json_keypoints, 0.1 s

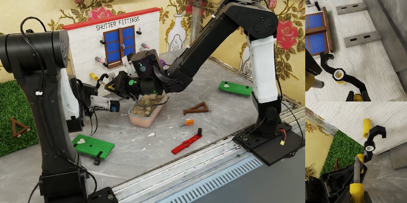R 321 94 132, 78 54 -32, 18 -67 -72, 14. L 371 136 102, 77 -60 -21, -7 25 -96, 11. Camera -355 291 545, 73 -39 -56, -47 -88 0
{"right": {"points": [227.4, 29.2, 169.3, 317.7, 105.9, 143.7, 323.8, 82.9, 119.3]}, "left": {"points": [278.4, 207.6, 127.2, 370.2, 140.1, 86.4, 372.4, 132.1, 116.7]}}

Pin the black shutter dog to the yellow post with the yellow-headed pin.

{"right": {"points": [239.1, 29.4, 161.1, 332.1, 97.6, 126.3, 334.8, 83.8, 112.1]}, "left": {"points": [278.6, 207.8, 127.4, 370.8, 138.6, 92.2, 372.2, 133.6, 111.5]}}
